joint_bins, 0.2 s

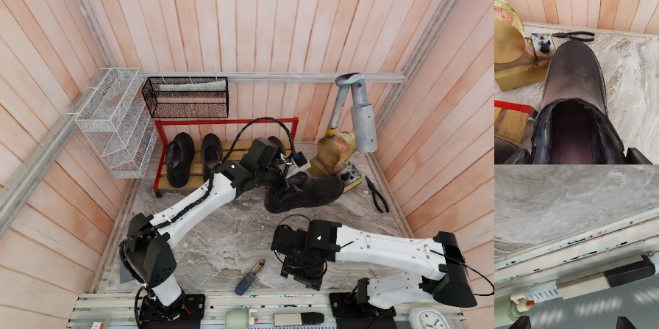R joints 71 80 64 -74 -10 93, 47 -79 131, -16 7 -98, -37 -93 0, 60. L joints -44 97 91 -32 26 21, 291 -82 283, 21 -81 -55, -97 -22 -3, 68. Camera -120 78 871, 64 -2 -77, -1 -100 1

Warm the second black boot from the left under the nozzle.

128 128 128 128 128 128 166 136 121 118 123 139 140 77
